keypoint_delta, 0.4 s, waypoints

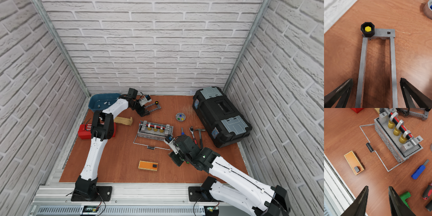R 60 739 297, -45 79 42, 67 0 74, 39. L -121 858 688, 54 78 31, 49 0 -87, 84. Camera 886, 0 77 64, 100 -1 0

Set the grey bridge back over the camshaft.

R500500500497500496503500503 L502500498500501495496501503
